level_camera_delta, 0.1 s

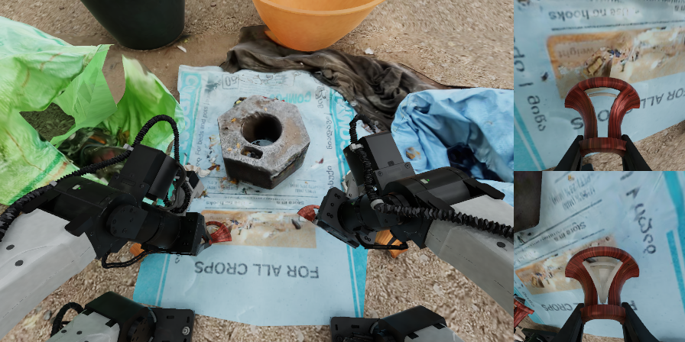R 124 484 138, -30 94 14, 84 33 -44, 35. L -124 485 107, 34 94 3, 93 -34 -12, 35. Camera 571, -2 88 47, 100 2 0

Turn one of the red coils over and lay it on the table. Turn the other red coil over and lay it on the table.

R510493510534461497496 L504495502530542486496
